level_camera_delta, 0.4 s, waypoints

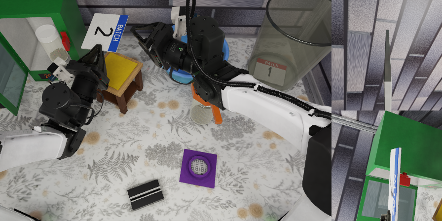R -57 414 439, -81 11 58, 26 95 19, 51. L -165 451 432, 23 -21 95, -21 -96 -16, 4. Camera 709, 1 87 49, 100 -2 0

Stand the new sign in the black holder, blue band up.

R490496507502499501499 L508484507505500495496
